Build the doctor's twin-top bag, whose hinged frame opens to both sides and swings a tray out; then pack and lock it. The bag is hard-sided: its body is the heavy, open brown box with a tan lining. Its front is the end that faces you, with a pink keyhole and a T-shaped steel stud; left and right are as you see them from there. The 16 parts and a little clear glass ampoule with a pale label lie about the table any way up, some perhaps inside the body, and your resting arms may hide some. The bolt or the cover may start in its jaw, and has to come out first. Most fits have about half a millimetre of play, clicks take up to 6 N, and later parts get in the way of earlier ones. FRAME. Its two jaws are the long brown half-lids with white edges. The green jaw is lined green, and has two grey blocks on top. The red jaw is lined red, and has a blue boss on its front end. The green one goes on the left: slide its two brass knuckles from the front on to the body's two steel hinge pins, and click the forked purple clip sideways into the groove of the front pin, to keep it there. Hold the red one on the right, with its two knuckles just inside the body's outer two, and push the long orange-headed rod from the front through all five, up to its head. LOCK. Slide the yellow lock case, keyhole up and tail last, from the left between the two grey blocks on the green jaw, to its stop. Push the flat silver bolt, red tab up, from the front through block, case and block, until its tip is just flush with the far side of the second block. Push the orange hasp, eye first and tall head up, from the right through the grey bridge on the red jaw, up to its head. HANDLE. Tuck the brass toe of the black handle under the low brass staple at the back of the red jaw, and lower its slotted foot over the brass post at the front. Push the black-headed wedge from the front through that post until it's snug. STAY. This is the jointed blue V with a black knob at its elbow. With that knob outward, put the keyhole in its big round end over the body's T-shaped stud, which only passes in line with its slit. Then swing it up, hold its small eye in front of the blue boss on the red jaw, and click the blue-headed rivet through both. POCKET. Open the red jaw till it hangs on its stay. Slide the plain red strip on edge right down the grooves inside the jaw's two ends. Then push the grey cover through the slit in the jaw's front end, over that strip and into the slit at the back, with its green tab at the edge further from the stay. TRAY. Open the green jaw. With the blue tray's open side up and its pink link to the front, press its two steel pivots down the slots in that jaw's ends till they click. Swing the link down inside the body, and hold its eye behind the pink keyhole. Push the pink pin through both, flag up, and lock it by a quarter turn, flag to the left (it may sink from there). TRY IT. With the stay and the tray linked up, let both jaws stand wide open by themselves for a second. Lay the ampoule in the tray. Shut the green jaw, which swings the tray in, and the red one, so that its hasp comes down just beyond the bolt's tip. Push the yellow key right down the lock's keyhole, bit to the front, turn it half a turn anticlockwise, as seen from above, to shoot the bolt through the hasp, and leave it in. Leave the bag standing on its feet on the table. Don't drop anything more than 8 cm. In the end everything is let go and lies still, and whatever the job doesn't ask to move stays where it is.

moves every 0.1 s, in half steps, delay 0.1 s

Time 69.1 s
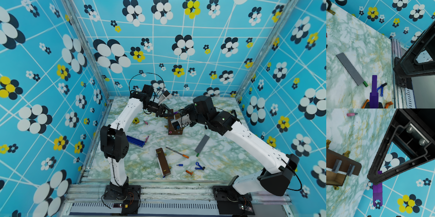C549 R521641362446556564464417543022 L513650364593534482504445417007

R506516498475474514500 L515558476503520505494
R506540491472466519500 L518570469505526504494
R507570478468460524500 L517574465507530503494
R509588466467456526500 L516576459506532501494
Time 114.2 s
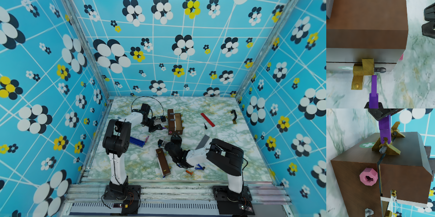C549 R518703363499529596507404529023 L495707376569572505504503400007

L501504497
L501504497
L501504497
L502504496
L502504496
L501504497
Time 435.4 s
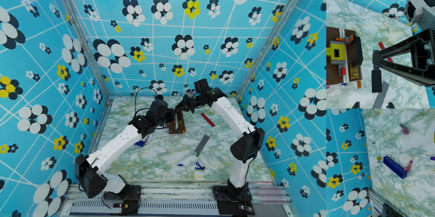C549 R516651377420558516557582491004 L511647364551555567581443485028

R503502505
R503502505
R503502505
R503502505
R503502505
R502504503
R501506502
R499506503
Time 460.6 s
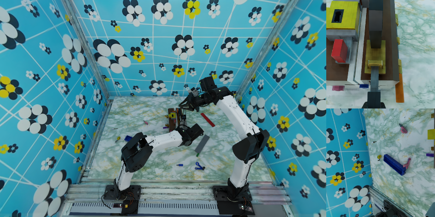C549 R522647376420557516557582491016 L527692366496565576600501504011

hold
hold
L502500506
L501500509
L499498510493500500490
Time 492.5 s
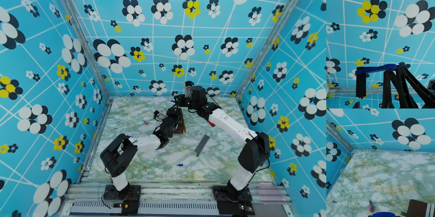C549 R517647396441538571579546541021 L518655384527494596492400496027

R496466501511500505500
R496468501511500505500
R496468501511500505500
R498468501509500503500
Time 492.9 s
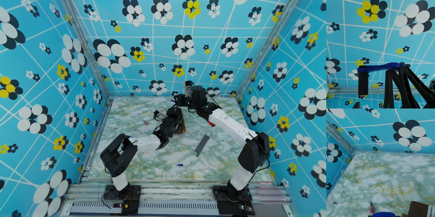C549 R517647396441537571579546541021 L518655384527494596492400496027

R498470501508500504500
R498470501508500504500
R498464501511500505500
R498460501512500507500
R498462501511500505500
R498466501511500505500
R498468501508500504500
R498472501508500504500
R498470501508500504500
R498470501508500504500
R498470501508500504500
R498472501508500504500
R498470501508500504500
R498472501508500504500
R498472501508500504500
R498472501508500504500
R498472501508500504500
R498472501508500504500
R498472501508500504500
R499476498507500503500
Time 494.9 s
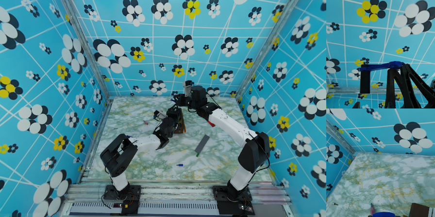C549 R517646396440536572578546542021 L518655384527494596492400496027

R499478498
R501480497
R501482497
R502482499
R502482499
R502482499
R502482499
R502482499
R502482499
R502484499
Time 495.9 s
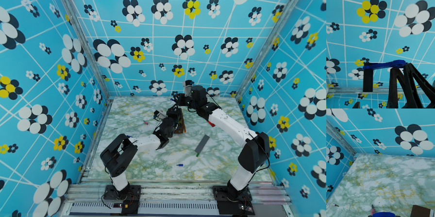C549 R516645397440535572578546543021 L518655384527494596492400496027

R501488497
R501492497
hold
hold
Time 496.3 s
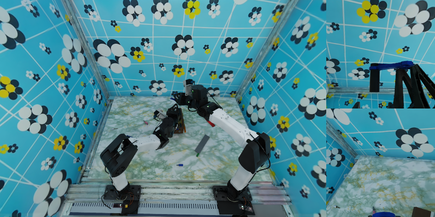C549 R517643396440534573578546543021 L518655384527494596492400496027

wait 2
L503498508
L507498517
L509498525
L509502525
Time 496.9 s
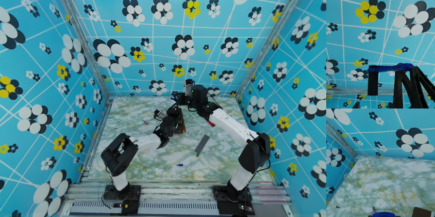C549 R516643396440534573578546543021 L519654386527493596491401495027

L510506522498500504500
L509506518
L509508513496502505500
L507510514496502505500
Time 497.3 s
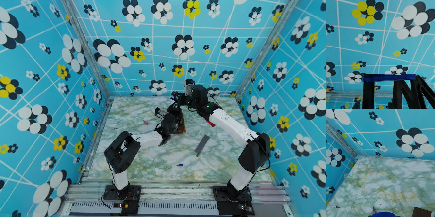C549 R516643396440533573578546543021 L520653390526492596490401494027

L507512514496502505500
L508512516496502505500
L507512510496502505500
L506510506
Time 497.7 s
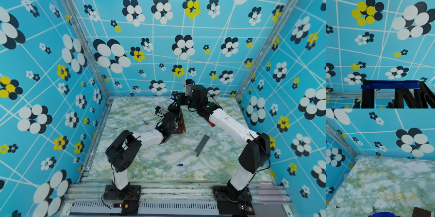C549 R516643396440533573578546543021 L520653392526492596491401494027

L506510501
L504510499
L503512501
L503512501
L503512501
L503512501
L503512501
L503512501
L503510501
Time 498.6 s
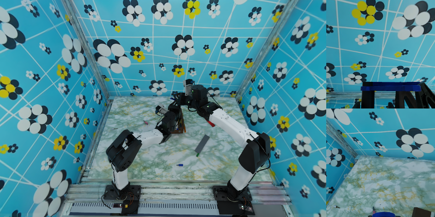C549 R516643396440533573578546543021 L521653393526492596491401495027

L503508501
L502506499
hold
hold
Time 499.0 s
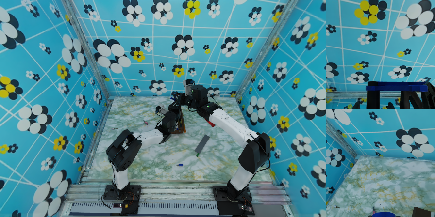C549 R516643396440533573578546543021 L521654393527494596492400496027

hold
L503500498500500500473
L507500496500500500473
L507500496500500500489
L505500497500500500490
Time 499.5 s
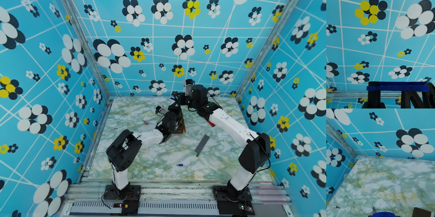C549 R516643396440533573578546543021 L521654393527494596492400496012

L505500497500500500489
L505500497
L505500497
L505500497
L505500497
hold
R500502500500500500514
R500502500500500500514
R500502500500500500509
L501496497
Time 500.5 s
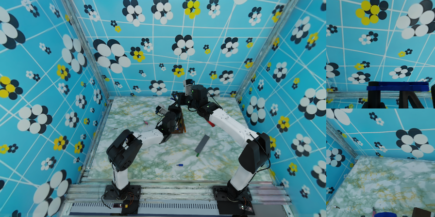C549 R516643396440533573578546543034 L521655393527494596493400496012

L501494497
L501494497
L499494498
L499494498
R506500498 L499494498
R514498496500502500500 L499494498
R518496488 L499494498
R521500484 L499494498
R520504487 L499494498
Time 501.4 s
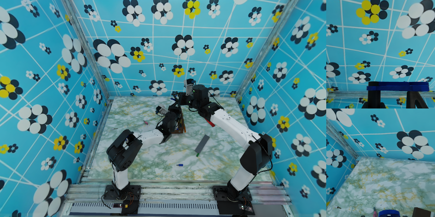C549 R517640395440532573577546544034 L521655393527495596493400496012

R518510491 L499494498
R517516493494502499500 L499494498
R516518492493502497500 L499496498
R518516491493500497500 L499494498
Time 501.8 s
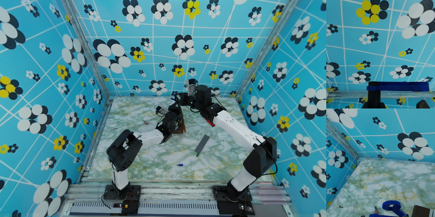C549 R519638392440531573577546544034 L521655393527495596493400496012

R516514492493500497500 L499496498
R514518496493500497500 L499494498
R510522501493502497500 L499496498
R509526503493502497500 L499496498
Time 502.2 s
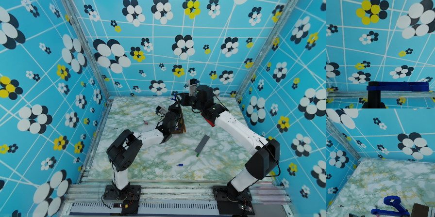C549 R520637391440530574577546544034 L521655393527495596493400496012

R509528503493502497500 L499494498
R508524504493502497500 L499496498
R508520504 L499496498
R508518504 L499496498
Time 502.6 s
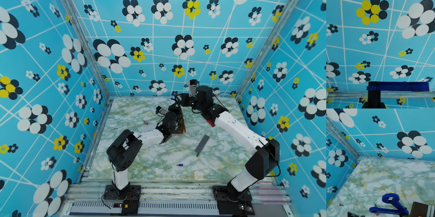C549 R520638390440531573577546544034 L521655393527495596493400496012

R508518504 L499494498
R508518504 L499494498
R508518504 L499496498
R507518503 L499496498
R507518503 L499496498
R504516502 L499496498
R504514502 L499496498
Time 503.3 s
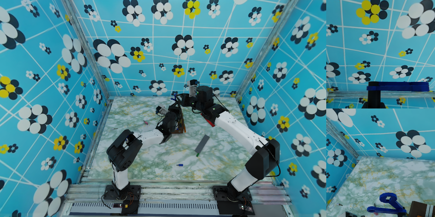C549 R521639391440532573578546543034 L521655393527495596493400496011

R504512502 L499496498
R504512502 L499496498
R504512502 L499496498
R504512502 L499496498
R504510502 L499496498
R501508502 L497496499
R499506503 L497496499
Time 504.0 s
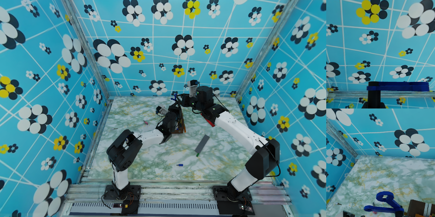C549 R521640391441533573578546543034 L521655393527495596493400496011

R498504501 L497496499
R498504501 L499496498
R498504501 L499496498
R498504501 L499496498
R499496503501496494500 L487498494
R502486503503494491500 L476498489499500503490
R504476507508486480500 L462504475497502507490
R504466509514480474500 L454508466495502511490
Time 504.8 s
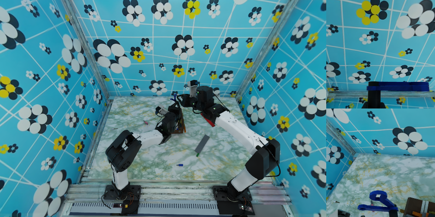C549 R523639391441535573579543544034 L519654390527495596493400496011

R505482511519468459500 L442526447493506522490
R509510511521458445500 L431544435488510532490
R513544506524446434500 L430566429484512541490
R519562500528438429500 L437574429483514547490
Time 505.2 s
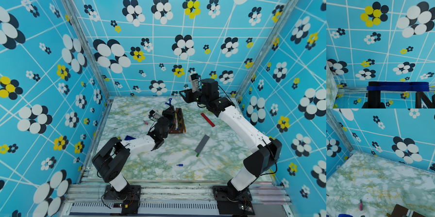C549 R526633393439537570579524556034 L510655381530499595501400498011

R519582490533430430500 L456586433482516550490
R520590482537424435500 L468598433481518551490
R522610471541418442500 L477604439479518552490
R523632466543414445500 L483606442479520552490
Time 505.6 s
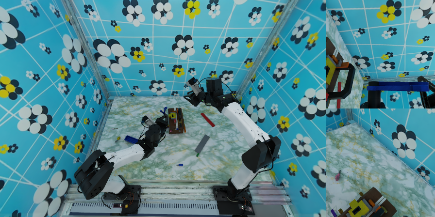C549 R533642393435548559562489578034 L502663370535510593521402503011

R525652457546414453500 L494608447479520552490
R523642454552414463500 L501612447481522551490
R519636452556418475500 L511616452481522551490
R516624456558420483500 L516616456481522551490
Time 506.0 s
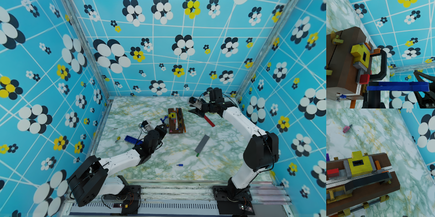C549 R542672386429558539520463591034 L500677361539527588545411507011

R511620459559428492500 L526616464482522550490
R511624462558432498500 L532626469482522553490
R505618468549444501500 L541632475482522553490
R501604476543452503500 L548628483482522550490
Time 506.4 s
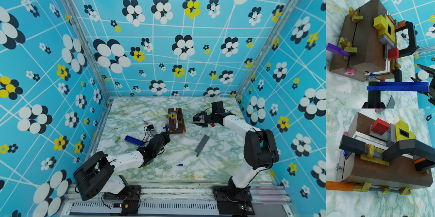C549 R547694379422555530491443582034 L506693355542542580564424507011

R495570484535464506500 L561610498487520542490
R492552488526472507500 L570592512490518535490
R493538490517480508500 L551572524495512525490
R493534490510484508500 L531562530496506519490
